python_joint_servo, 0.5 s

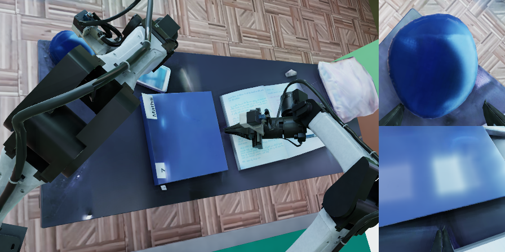R joints -2 132 95 -65 -44 -108, 394 -207 23, -11 71 -70, 98 18 3, 0. L joints -25 125 96 -57 -21 -86, 416 184 30, 21 31 -93, 88 -47 4, 91. Camera 45 263 726, 38 -41 -83, 16 -85 50
right.servo_j([-0.039, 2.296, 1.653, -1.127, -0.772, -1.877])
right.gripper.move(0.000)
left.servo_j([-0.438, 2.190, 1.677, -0.995, -0.370, -1.505])
left.gripper.move(0.091)

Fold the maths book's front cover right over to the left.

right.servo_j([-0.014, 2.281, 1.601, -1.090, -0.770, -1.839])
left.servo_j([-0.423, 2.191, 1.629, -0.973, -0.368, -1.478])
left.gripper.move(0.092)
